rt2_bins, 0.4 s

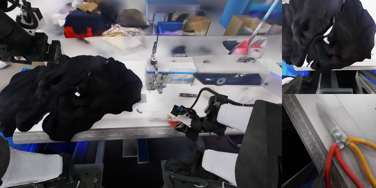R 183 -196 17, 34 48 -81, 86 -51 6, 10. L 278 262 310, 45 1 -89, -1 -100 -1, 92. Camera -80 -9 565, 64 -5 -76, -5 -100 2

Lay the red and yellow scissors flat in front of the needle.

0 128 128 123 134 139 128 255 128 128 128 128 128 128 0
